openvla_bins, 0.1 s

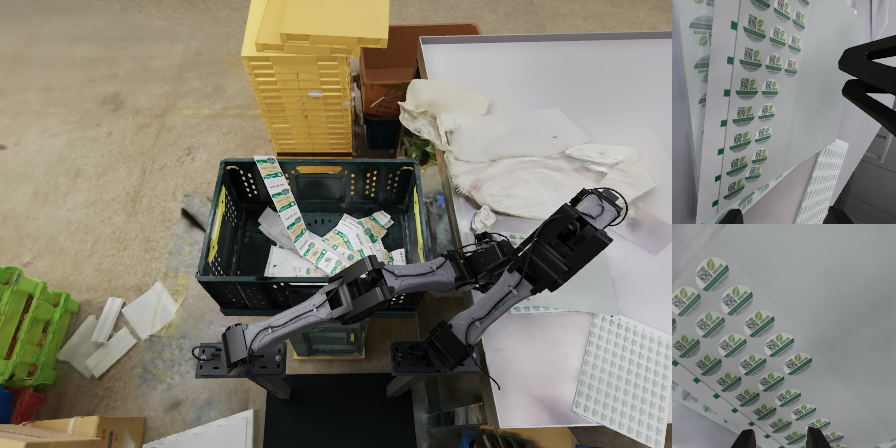R 544 80 1016, 0 46 89, 67 66 -34, 28. L 456 137 982, 81 17 57, 57 -47 -67, 45. Camera 1008, -1 -48 -88

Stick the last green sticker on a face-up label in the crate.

128 129 131 128 128 128 78 130 131 131 128 128 128 125
